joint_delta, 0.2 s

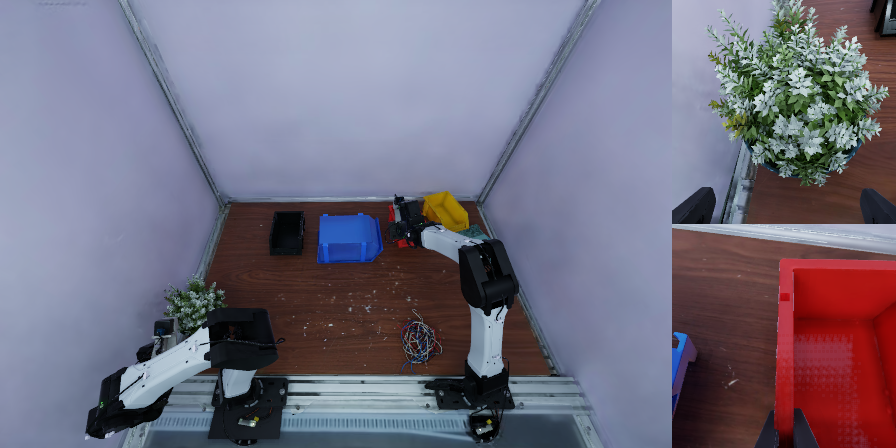R joints 18 121 84 -11 7 6, 529 -159 75, 68 8 -73, 13 -99 1, 10. L joints 112 64 43 -83 56 115, 88 463 164, 82 19 -54, 14 -98 -14, 89. Camera -124 56 881, 64 2 -77, 1 -100 -1

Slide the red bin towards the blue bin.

R526411390558556551490 L524574466521492519499
